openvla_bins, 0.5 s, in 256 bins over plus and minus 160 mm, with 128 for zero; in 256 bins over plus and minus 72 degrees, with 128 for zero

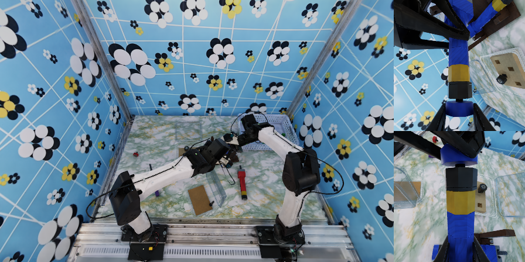R 133 89 866, -82 40 41, -20 -87 46, 26. L 60 73 796, 11 -27 96, -51 82 28, 29. Camera 896, 0 -64 -77

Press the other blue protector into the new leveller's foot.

129 127 128 128 128 128 1 129 128 130 128 129 128 0
